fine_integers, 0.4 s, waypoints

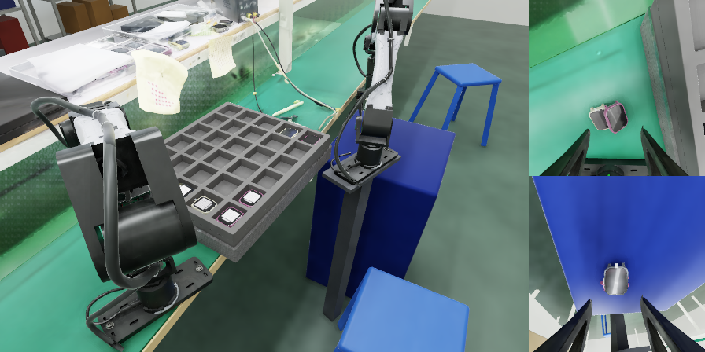R 189 -599 -27, -20 15 -97, -87 -49 10, 60. L 163 290 79, 26 2 -97, -5 -100 -3, 64. Camera -402 403 581, 59 -51 -62, -65 -76 0
18883,-59881,-2725,-26625,15739,3814,5988,16333,28969,7875,-30887,768,-4082,6402

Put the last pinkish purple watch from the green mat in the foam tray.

18879,-59876,-2748,-26625,15739,3814,5938,15429,28948,4171,-28468,-3629,-1864,6410
